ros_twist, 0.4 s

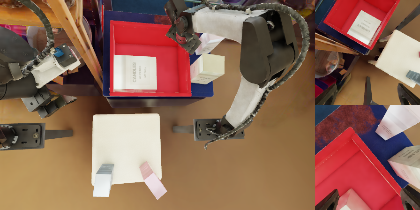R 378 -250 589, 26 -30 -92, -63 -77 7, 92. L 128 151 812, 25 -42 -87, -87 -50 0, 93. Camera 10 -2 1257, 14 -18 -97, -3 -98 18

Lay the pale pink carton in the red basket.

right_twist: {linear: {x: 0.095, y: -0.176, z: 0.008}, angular: {x: -0.52, y: -0.53, z: -0.91}}
right_gripper: {position: 0.092}
left_twist: {linear: {x: 0.000, y: 0.000, z: 0.000}, angular: {x: 0.00, y: 0.00, z: 0.00}}
left_gripper: {position: 0.093}
